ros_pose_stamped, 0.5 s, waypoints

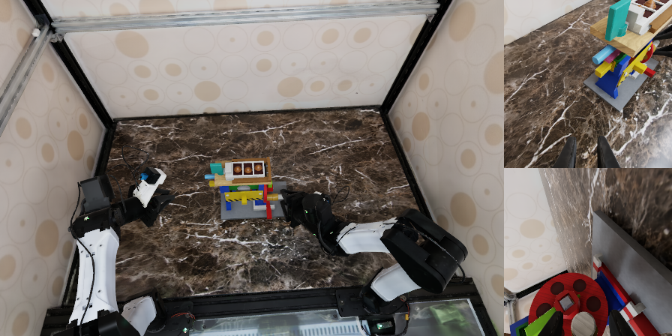R 314 -87 76, 78 43 -45, -50 1 -86, 37. L 279 252 201, 57 -63 -53, -74 -67 0, 19. Camera -113 46 927, 54 -4 -84, -7 -100 0
right_pose: {position: {x: 0.3137, y: -0.0872, z: 0.0760}, orientation: {x: -0.671, y: 0.523, z: -0.208, w: 0.482}}
right_gripper: {position: 0.0374}
left_pose: {position: {x: 0.2786, y: 0.2524, z: 0.2012}, orientation: {x: 0.799, y: -0.353, z: 0.445, w: 0.199}}
left_gripper: {position: 0.0194}

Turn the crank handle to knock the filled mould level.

right_pose: {position: {x: 0.3143, y: -0.0877, z: 0.0758}, orientation: {x: -0.674, y: 0.520, z: -0.208, w: 0.482}}
right_gripper: {position: 0.0270}
left_pose: {position: {x: 0.2785, y: 0.2524, z: 0.2012}, orientation: {x: 0.799, y: -0.353, z: 0.445, w: 0.199}}
left_gripper: {position: 0.0189}
